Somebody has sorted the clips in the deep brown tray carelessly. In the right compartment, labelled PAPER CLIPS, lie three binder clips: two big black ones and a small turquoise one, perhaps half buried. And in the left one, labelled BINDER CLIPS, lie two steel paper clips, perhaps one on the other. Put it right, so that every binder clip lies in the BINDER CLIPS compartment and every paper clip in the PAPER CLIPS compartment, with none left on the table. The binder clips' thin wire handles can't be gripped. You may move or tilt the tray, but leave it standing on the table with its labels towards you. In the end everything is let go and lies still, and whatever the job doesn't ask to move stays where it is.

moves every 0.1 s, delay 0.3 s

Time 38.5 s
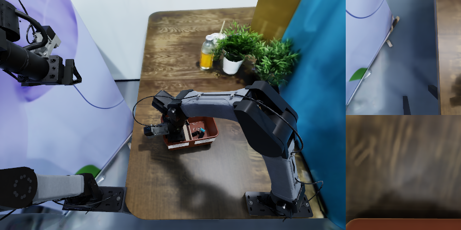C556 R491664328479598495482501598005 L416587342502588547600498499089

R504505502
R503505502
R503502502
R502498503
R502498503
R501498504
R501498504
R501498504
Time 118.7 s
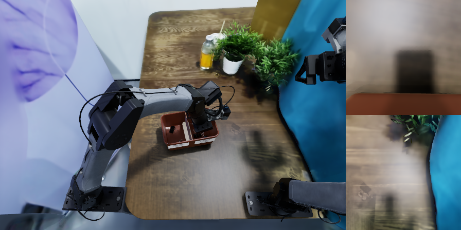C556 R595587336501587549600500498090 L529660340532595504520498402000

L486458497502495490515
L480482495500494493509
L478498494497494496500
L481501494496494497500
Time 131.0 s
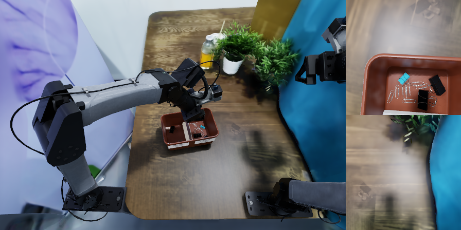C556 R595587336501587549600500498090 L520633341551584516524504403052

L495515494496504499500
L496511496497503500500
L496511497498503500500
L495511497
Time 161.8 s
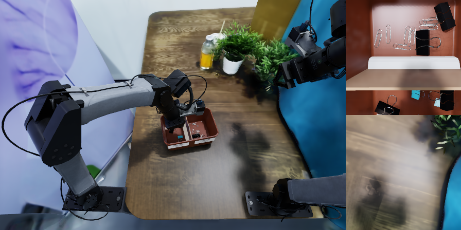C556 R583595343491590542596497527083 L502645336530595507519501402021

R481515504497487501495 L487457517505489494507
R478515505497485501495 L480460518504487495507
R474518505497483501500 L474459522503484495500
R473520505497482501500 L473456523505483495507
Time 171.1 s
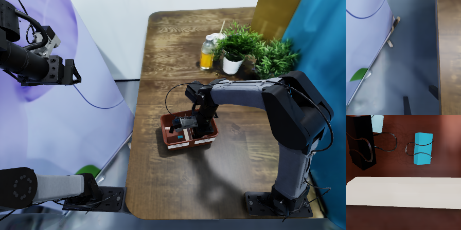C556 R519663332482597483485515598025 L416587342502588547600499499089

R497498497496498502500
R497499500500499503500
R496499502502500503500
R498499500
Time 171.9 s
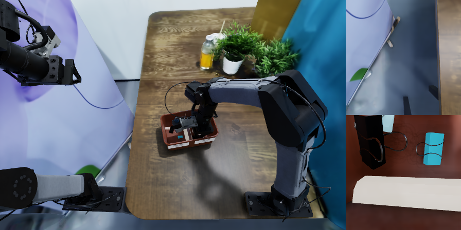C556 R519663330483596478484520597025 L416587342502588547600499499089

R498503499
R499503499
R499503499
R499503499
R499503499
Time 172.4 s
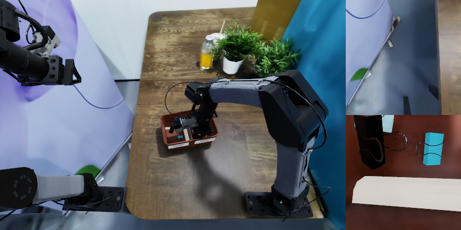C556 R519663330483596478484519597025 L416587342502588547600499499089

R498503499
R499503499
R499503499
R499503499
R499503499
R499503499
R499503499
R499503499
R499503499
R499503499
R499503499
R499503499500499501495
R499503499500499501495
R499503498500499501494
R500503497499499501494
R500502496499500501494
R500502496499499500494
R500502495499499500495
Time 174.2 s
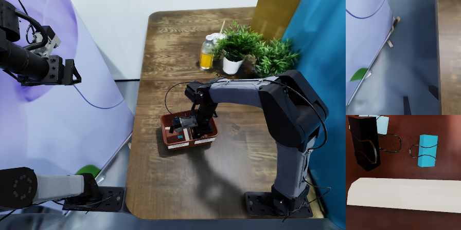C556 R519663331482596480484517597017 L416587342502588547600499499089

R501502496498500500495
R501502496498500500507
R501502496
R501499497
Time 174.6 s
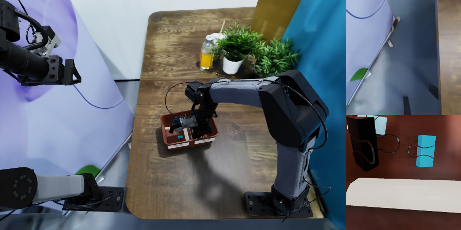C556 R518663332481596480484517597016 L416587342502588547600499499089

R501495498
R500495498
R499495499
R499495499
R499495499
R499495499
R499495499
R499496500
R498497501
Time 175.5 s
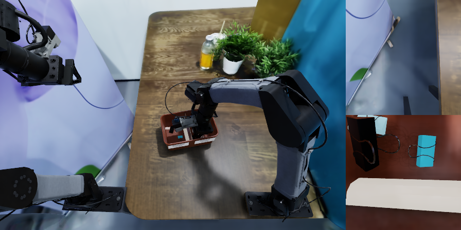C556 R519663331481596480484517597016 L416587342502588547600499499089

R498497502
R498497502
R498497503
R498497503501499501507
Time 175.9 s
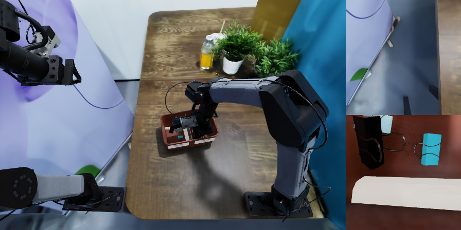C556 R519663331482596478484519597014 L416587342502588547600499499089

R498498503
R498499502
R499499501501500501507
hold
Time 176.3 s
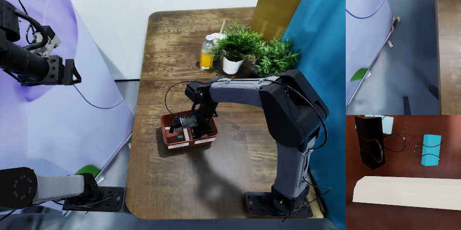C556 R519662331482596478483519597013 L416587342502588547600499499089

hold
R500500500501501500521
R499501500502501500521
R499501500502501500511
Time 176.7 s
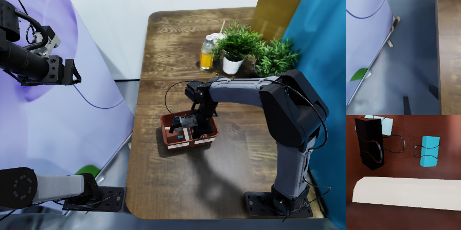C556 R518662331482596478483518597011 L416587342502588547600499499089

hold
R501502497
R502504497
R502505497
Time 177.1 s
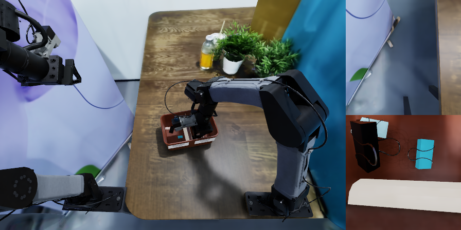C556 R518662332481596480483517597031 L416587342502588547600499499089

R503505496
R502505499502501499500
R502504501504502499500
R503504502505502499500
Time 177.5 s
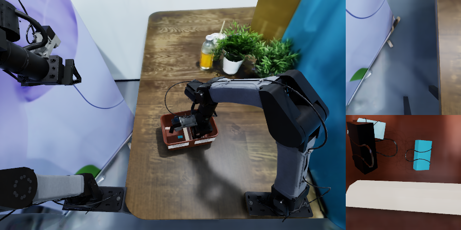C556 R518663332480596480483516597031 L416587342502588547600499499089

R504504503506503498500
R505504503507503498500
R505504504507503497500
R506504502505502496500
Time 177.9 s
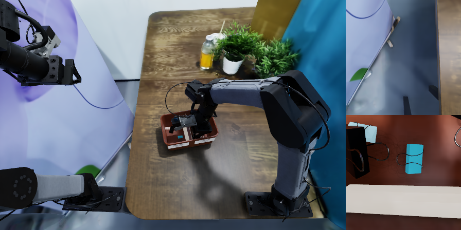C556 R517663333477596484483512598031 L416587342502588547600499499089

R506504500503501495500
R507500499503501496500
R506497499502501496500
R506497499502501496500
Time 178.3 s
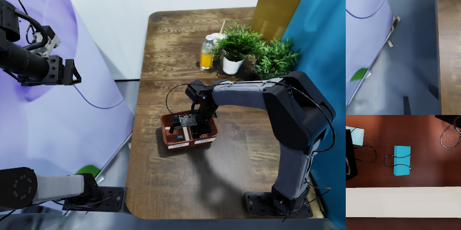C556 R516663335476596489485507599031 L416587342502588547600499499089

R505497498502501497500
R504497496499499497495
R505497492496498497495
R503497494497497498495
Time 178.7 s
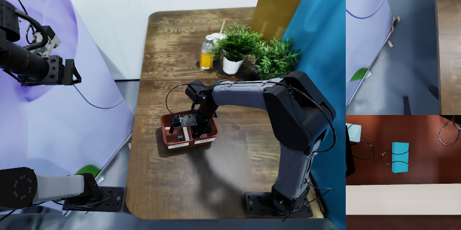C556 R517664335477597490485506599031 L416587342502588547600499499089

R498497500
R497497502
R497499502
R497501501
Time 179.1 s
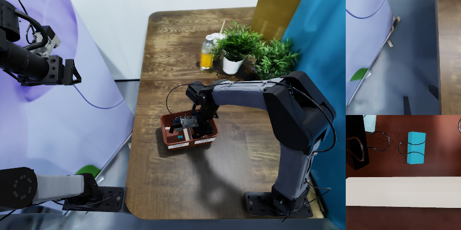C556 R519663333480597486485511598026 L416587342502588547600499499089

R497502501
R498503500
R498503500
R498503500
R498503500
R498503500
R499503500
R498502500
R498501500
hold
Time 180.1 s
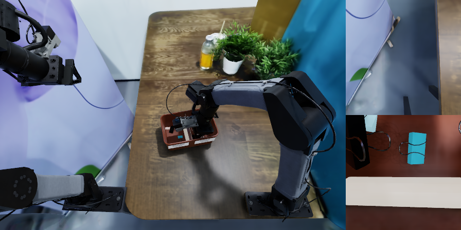C556 R519664333480597486484511598025 L416587342502588547600499499089

hold
R499501500500500500495
R500501500500500500495
R500501500500500500494
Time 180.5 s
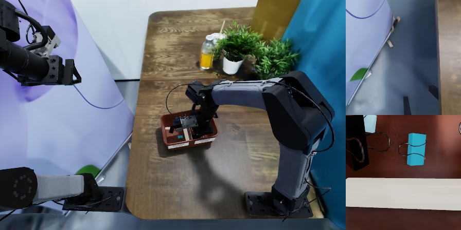C556 R518664333480597486483511598025 L416587342502588547600499499089

R500501500500500499495
R500501500500500499495
R500501500500500499507
hold
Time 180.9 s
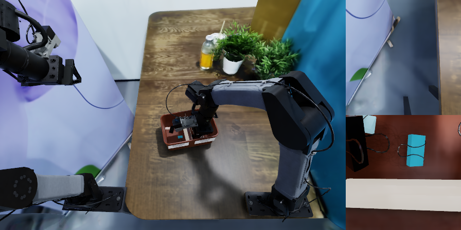C556 R518664333480597486483511598023 L416587342502588547600499499089

hold
hold
hold
hold
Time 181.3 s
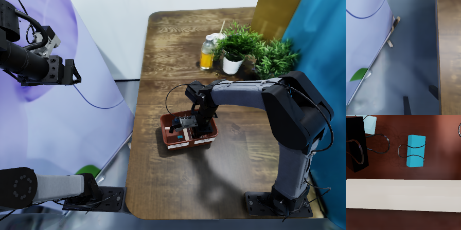C556 R518664333480597486483510598022 L416587342502588547600499499089

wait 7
R501501499500500500514
R501501499500500500508
hold
R502501501
R502501500
R502501500
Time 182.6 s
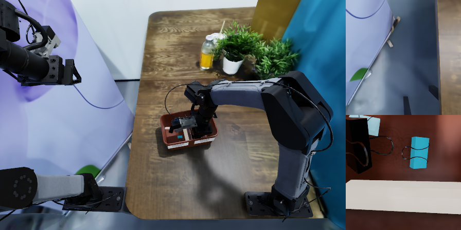C556 R518664333480597486482511598032 L416587342502588547600499499089

R502501500
R501498501
R500496501
R499496501
R499496501
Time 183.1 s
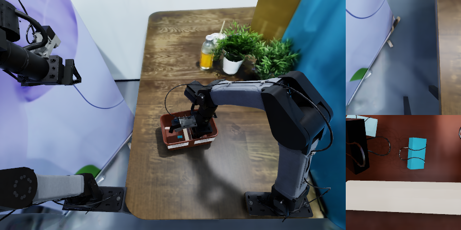C556 R517664333480597486482510598031 L416587342502588547600499499089

R499496501
R500496501
R497490505501500501500
R495484508503500502500
R491468513506500504500
R489455515507500505500
R493437513507501507500
R498422510507502508500
R507428501505503511504
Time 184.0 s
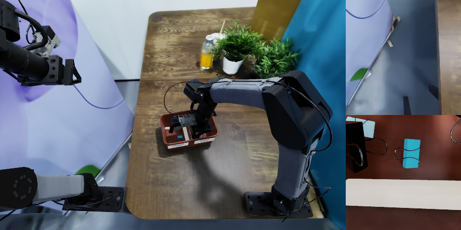C556 R517661334481597486483510598031 L416587342502588547600499499089

R514442497503504514500
R510463494501502514505
R502478493501499514500
R498488490499498510500
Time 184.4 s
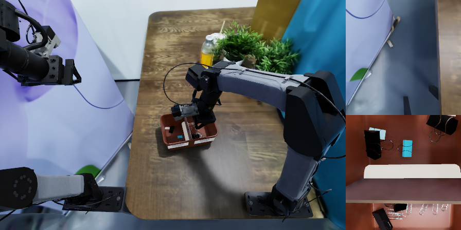C556 R519644336477597489485507599033 L416587342502588547600499499089

R497489493500498508500
R497487495501499507500
R498487496501499506500
R499487496502499506500
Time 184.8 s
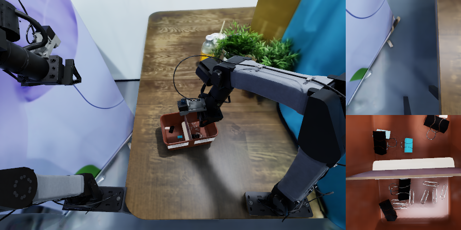C556 R521640335470595489486507599036 L416587342502588547600499499089

R499487496502499505500
R499489497502499504500
R499494498
hold
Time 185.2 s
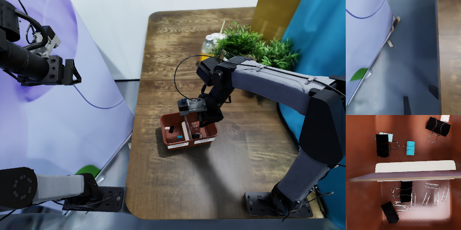C556 R521639334468594489486507599036 L416587342502588547600499499089

hold
hold
hold
hold
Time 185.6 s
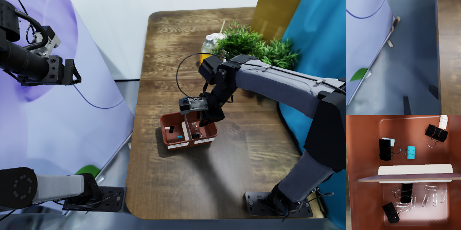C556 R520637333465593489485505599036 L416587342502588547600499499089

R495513497498498498495
R491527494497496495495
R490540493496495493494
R492549492495495492500
R496548493495496492500
R500533494497498493500
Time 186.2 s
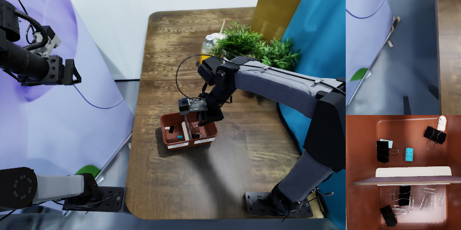C556 R519639334465593490483505599031 L416587342502588547600499499089

R501528496498499494500
R501526498499499495500
R502528498498499495500
R502528497497499495500
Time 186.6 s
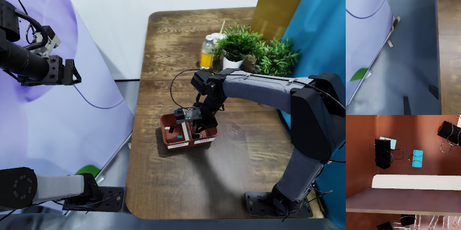C556 R517649332468594486481508598029 L416587342502588547600499499089

R502525497498499496500
R502521497498500496500
R502519497498499496500
R501519499499500496500
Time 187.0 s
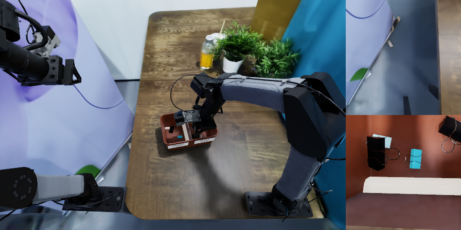C556 R517654333468594487481507598029 L416587342502588547600499499089

R501520500499500496500
R501517498499500496500
R502515498498500496500
R502512498498500496500
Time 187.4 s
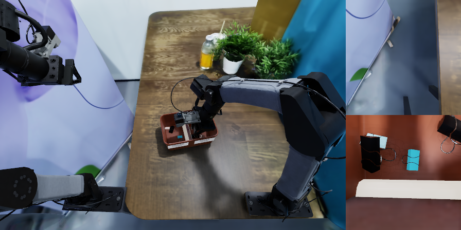C556 R516656334468594488481506598029 L416587342502588547600499499089

R501511498498500496500
R501511498498500496500
R501511498498500496500
R501511498498500496500
R501511498498500496500
R501509499499500497500
R500505500
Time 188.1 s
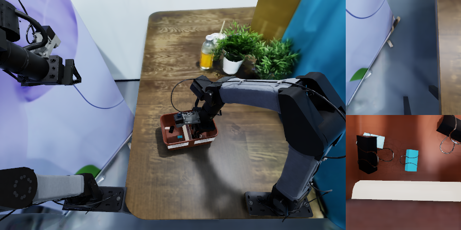C556 R516657334468594488481506598029 L416587342502588547600499499089

hold
hold
R499503501
R498506501
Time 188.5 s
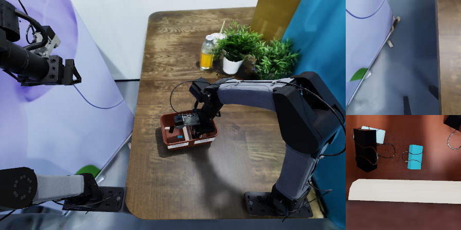C556 R517660333470595487480507598029 L416587342502588547600499499089

R498506501
R500507499
R501508498
R501509498
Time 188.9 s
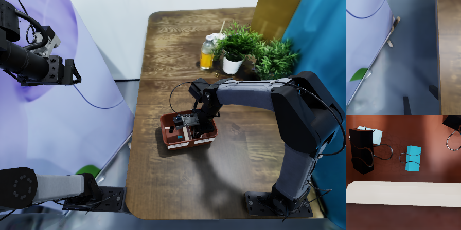C556 R516661334470595487480507598029 L416587342502588547600499499089

R503510496
R503508496
R503506496
R502504496
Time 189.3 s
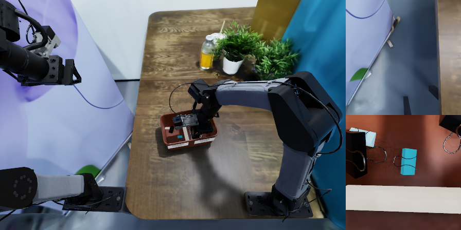C556 R516662334470595488480506598029 L416587342502588547600499499089

R502504496
R502504496
R502502497
R501501499
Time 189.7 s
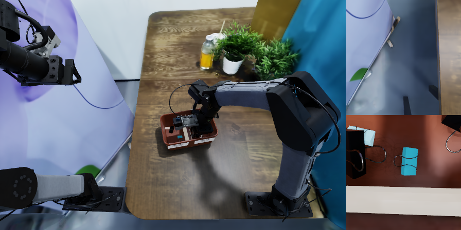C556 R516663334470595488480506598029 L416587342502588547600499499089

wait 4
R501501499500500500495
R501501499500500500495
R501501498499500499494
R501501497499499499494
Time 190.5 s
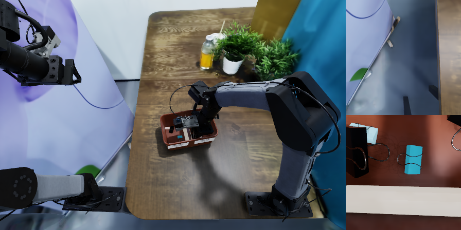C556 R516664334470595488480507598028 L416587342502588547600499499089

R501500498499500499494
R501500498499500500494
R500500499499500500494
R500500499499500500495
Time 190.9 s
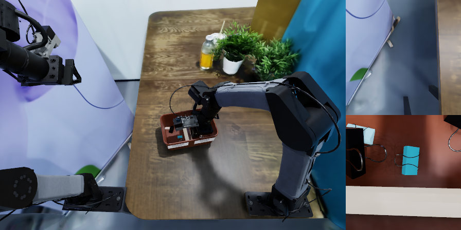C556 R516664334470595488480506598020 L416587342502588547600499499089

R500500499499500500495
R500500499499500500507
hold
hold
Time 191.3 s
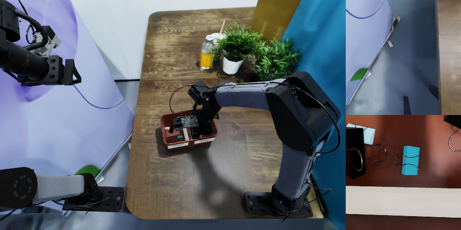C556 R516664334470595488480506598018 L416587342502588547600499499089

hold
R500498500
R500495500
R499495502
R498495504
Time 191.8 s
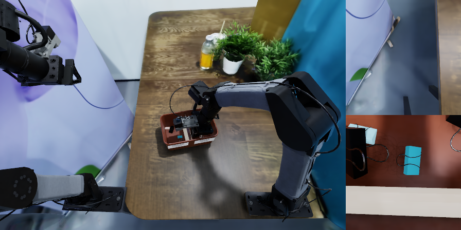C556 R516664334470595488480507598018 L416587342502588547600499499089

R498495505
R497495505
R495489509504500502500
R493483512506500503500
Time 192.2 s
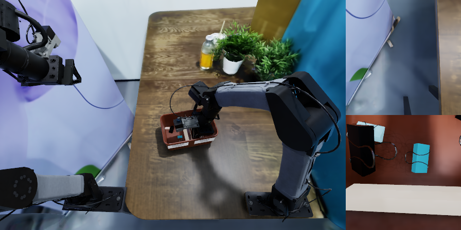C556 R517664332471595486480509598018 L416587342502588547600499499089

R491469516508500504500
R488455520510500506500
R486440521511500506500
R487429520511500507500
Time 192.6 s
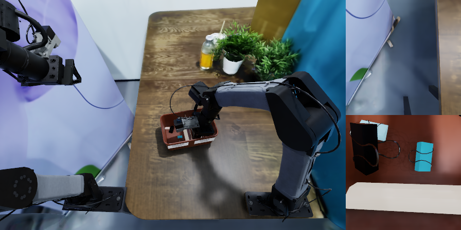C556 R517663332472595484481510598018 L416587342502588547600499499089

R488426518511500507500
R489428515511499506500
R487434511510499505500
R483438509509498505500
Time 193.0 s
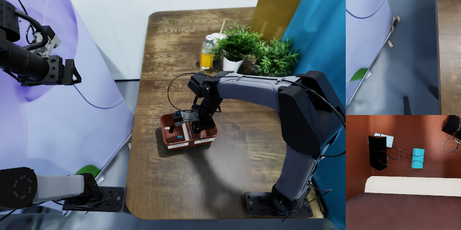C556 R516651333472595484481510598018 L416587342502588547600499499089

R471454506509498505500
R460469505510498504500
R469482503507499503500
R469490504505501501500
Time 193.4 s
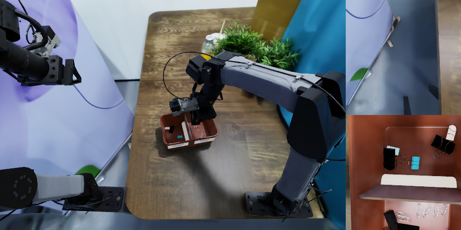C556 R513635333471595485479509597018 L416587342502588547600499499089

R466493505506502501500
R460494506506502501500
R458495503506501501500
R472508504505502500500
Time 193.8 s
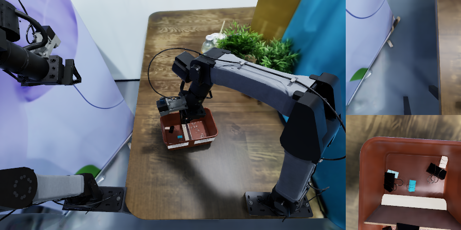C556 R503631331471595487475506597018 L416587342502588547600499499089

R487521503503503498500
R496523504502503498500
R503533502501503497500
R504537502501502498500
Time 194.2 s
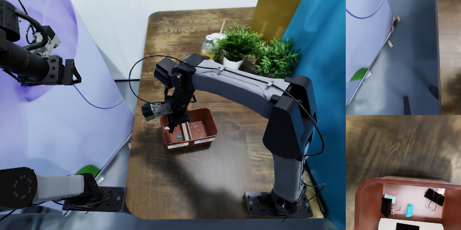C556 R493634329472595488474505597018 L416587342502588547600499499089

R505531501
R503530503
R499528505
R499523505
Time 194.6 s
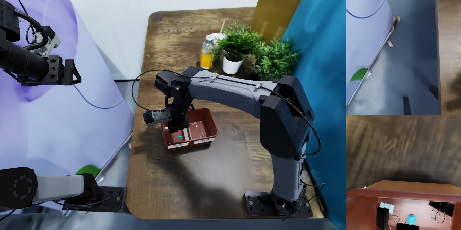C556 R494645328475596487476507597018 L416587342502588547600499499089

R500521505
R498517506503501500500
R498516507503501501500
R499514506503501500500
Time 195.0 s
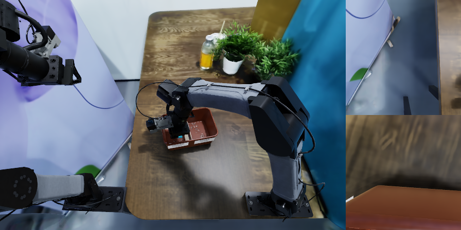C556 R494655328475596487476507597018 L416587342502588547600499499089

R499511505
R497508507503501501500
R496507508504501502500
R496508508504501502500
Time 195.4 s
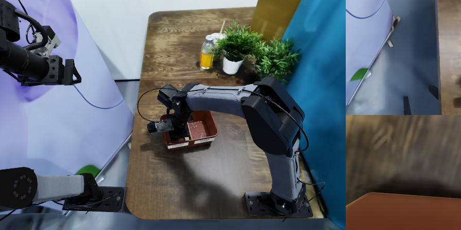C556 R494660328475596487477507597018 L416587342502588547600499499089

R497506507503501502500
R498503506503501501500
R497499506503501501500
R496497507504501502500
